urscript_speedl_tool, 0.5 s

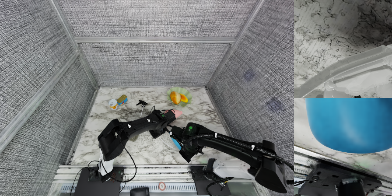R 265 690 146, 30 94 -13, 79 -17 59, 83. L 69 717 273, 1 100 7, 85 -4 53, 30. Camera 796, 0 77 64, 100 0 0

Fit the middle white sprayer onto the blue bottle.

speedl(in_tool([0.054, 0.011, -0.038, 0.29, -0.19, 0.16]), a=5) # right
rq_move(32) # right
speedl(in_tool([0.023, -0.023, -0.129, -0.47, 0.30, 0.49]), a=5) # left
rq_move(254) # left
